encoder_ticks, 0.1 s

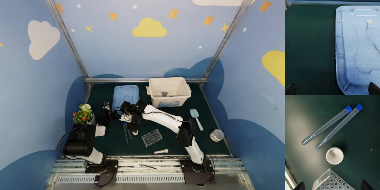R joints 62 125 122 -76 -1 -9, 217 104 146, 6 17 -98, 94 -33 0, 70. L joints -2 90 23 39 -6 -3, 382 312 70, 87 9 -48, 10 -100 -1, 96. Camera -119 50 884, 64 -1 -77, -1 -100 0
2751,3476,3438,1179,2034,1948,70,2030,3070,2311,2488,1975,2011,96

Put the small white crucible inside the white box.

2752,3559,3463,1146,2048,1912,70,2030,3070,2311,2488,1975,2011,96
